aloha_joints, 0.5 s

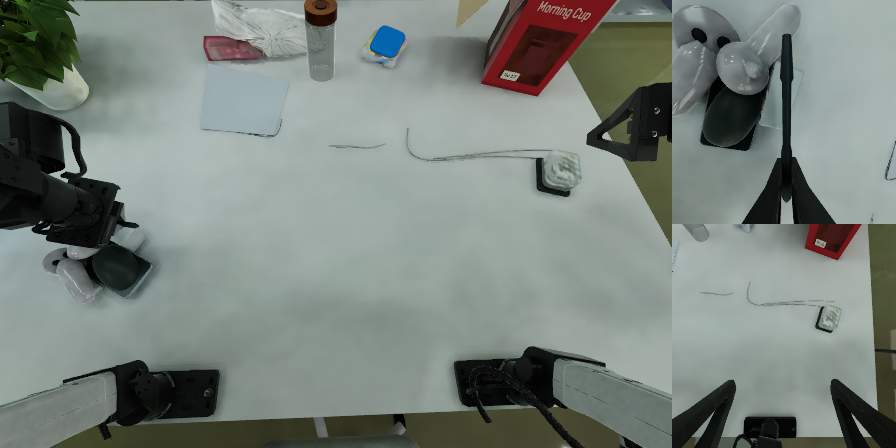R joints -12 76 99 -83 -5 -11, 277 -351 317, 51 -1 -86, 1 -100 2, 94. L joints 12 82 58 -52 -7 -68, 281 392 105, 22 18 -96, 97 -17 19, 9. Camera 67 10 559, 40 -3 -91, -3 -100 1
[0.214, 1.427, 1.018, -0.904, -0.126, -1.181, 0.10, -0.205, 1.328, 1.729, -1.444, -0.091, -0.197, 1.00]

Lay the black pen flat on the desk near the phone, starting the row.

[0.129, 1.331, 0.919, -0.939, -0.093, -0.812, 0.00, -0.205, 1.328, 1.729, -1.444, -0.091, -0.197, 1.00]
